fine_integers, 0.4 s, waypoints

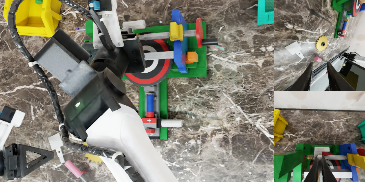R 449 24 133, 67 3 -74, 4 -100 0, 10. L 197 222 93, 10 -63 -77, 7 -77 64, 37. Camera 299 -189 692, 7 32 -95, 3 -95 -32
44899,2369,13297,-29132,-635,-11277,962,19662,22221,9262,24453,1298,921,3650

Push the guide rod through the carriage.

44897,2368,13296,-29133,-635,-11277,0,17118,21882,7898,23539,3333,-1377,3696
